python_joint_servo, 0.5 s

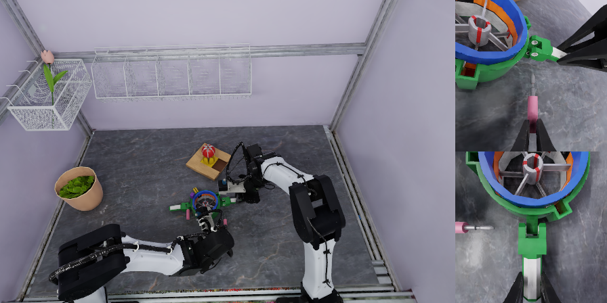R joints 20 114 81 -49 -25 -75, 350 -104 42, -3 44 -90, 100 9 1, 19. L joints -69 104 47 12 -34 -71, 241 -51 42, 73 -33 -60, 6 -84 54, 10. Camera -106 -60 888, 63 -1 -78, -2 -100 -1
right.servo_j([0.343, 1.989, 1.412, -0.858, -0.434, -1.304])
right.gripper.move(0.019)
left.servo_j([-1.199, 1.822, 0.827, 0.203, -0.599, -1.240])
left.gripper.move(0.010)

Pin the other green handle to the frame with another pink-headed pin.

right.servo_j([0.349, 2.008, 1.394, -0.816, -0.432, -1.294])
right.gripper.move(0.000)
left.servo_j([-1.172, 1.880, 0.828, 0.292, -0.611, -1.210])
left.gripper.move(0.000)
